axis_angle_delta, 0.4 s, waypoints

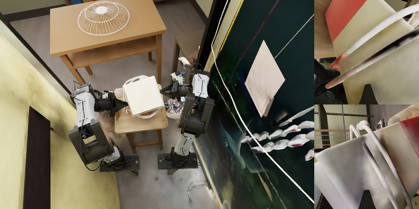R 304 -79 209, 17 95 -27, -2 -27 -96, 0. L 253 99 189, 27 -83 -49, 53 -30 79, 0. Camera -133 -47 913, 46 -1 -89, -3 -100 -1

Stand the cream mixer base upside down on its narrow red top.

right position: 4.2 4.8 2.1; rotation: 0.55 0.26 0.79 8.0
left position: 6.7 -2.1 4.7; rotation: -0.98 -0.18 -0.03 14.2
